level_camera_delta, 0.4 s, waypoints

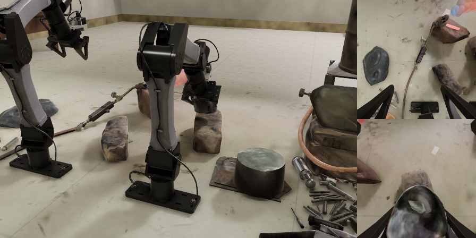R 94 408 1121, 25 79 56, 94 -6 -34, 82. L -371 250 1179, 17 88 43, 92 1 -39, 92. Camera 549, 0 39 92, 100 0 0

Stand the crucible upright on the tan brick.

R501507501500500500495
